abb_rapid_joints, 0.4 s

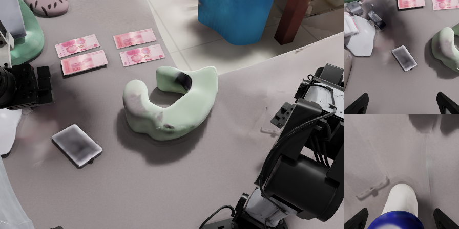R joints -46 80 48 -42 4 12, 186 -394 69, 14 -26 -96, -86 -51 1, 95. L joints 13 76 98 -84 6 11, 273 221 311, 48 -1 -88, 0 -100 1, 95. Camera -111 27 721, 56 -14 -82, -24 -97 0
T_ROB_R: MoveAbsJ [-46.4,80.2,48.1,-41.5,4.4,11.8], vmax, fine, tool0;
T_ROB_R: g_MoveTo 94.6;
T_ROB_L: MoveAbsJ [12.8,76.3,98.3,-84.3,6.4,10.8], vmax, fine, tool0;
T_ROB_L: g_MoveTo 94.6;

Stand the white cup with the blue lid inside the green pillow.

T_ROB_R: MoveAbsJ [-46.4,80.2,48.1,-41.5,4.3,11.4], vmax, fine, tool0;
T_ROB_R: g_MoveTo 54.6;
